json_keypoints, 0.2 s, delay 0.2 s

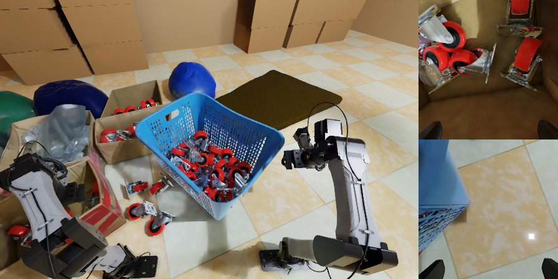R 279 -350 297, 46 2 -89, 1 -100 -2, 92. L 173 516 222, 4 20 -98, 39 -91 -17, 91. Camera -90 13 833, 68 -4 -73, -4 -100 1
{"right": {"points": [223.5, -353.0, 403.6, 278.6, -294.5, 298.4, 279.7, -406.5, 296.3]}, "left": {"points": [167.9, 491.3, 339.7, 194.4, 465.4, 212.9, 151.2, 565.7, 231.7]}}

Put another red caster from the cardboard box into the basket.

{"right": {"points": [223.5, -353.0, 403.8, 278.6, -294.4, 298.5, 279.9, -406.6, 296.5]}, "left": {"points": [176.0, 505.0, 288.0, 175.5, 471.4, 159.8, 145.5, 577.3, 181.3]}}
